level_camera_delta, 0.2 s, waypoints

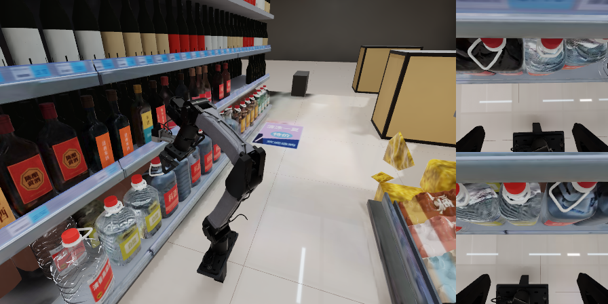R -197 396 735, -46 87 17, 35 0 94, 92. L -447 392 80, -47 86 19, 36 0 93, 92. Camera 718, 0 43 90, 100 0 0

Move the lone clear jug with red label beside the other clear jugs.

R488504474504500510500
